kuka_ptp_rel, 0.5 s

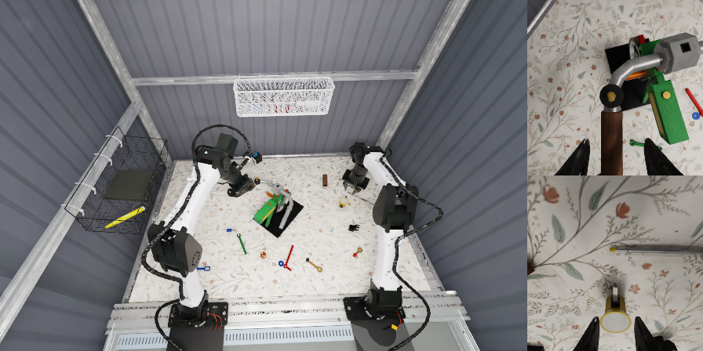R joints -3 133 120 -77 1 34, 456 -331 76, 3 -1 -100, -59 -81 0, 32. L joints -18 104 110 -72 19 35, 381 127 248, 28 -42 -86, -84 -55 0, 49. Camera -118 74 898, 64 -1 -77, -3 -100 -1

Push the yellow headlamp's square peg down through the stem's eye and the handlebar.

R: PTP_REL {A1 -0.10, A2 -0.07, A3 -0.28, A4 0.32, A5 -0.25, A6 -0.27}
R: GRIP(30.5)
L: GRIP(49.8)
